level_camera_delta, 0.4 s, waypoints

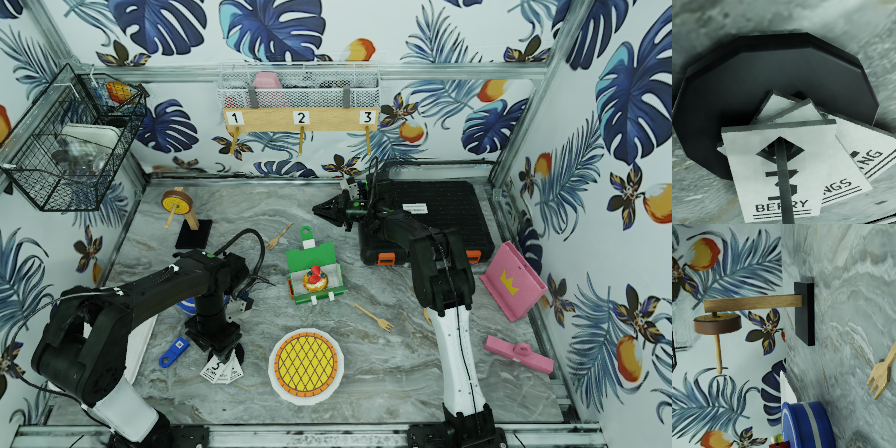R -48 775 668, -95 22 21, 21 98 -4, 12. L -270 839 307, -9 94 -32, 86 -9 -50, 57. Camera 898, 0 78 63, 100 0 0

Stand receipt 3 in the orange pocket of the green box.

R500500500500500500499 L496527488500500500499
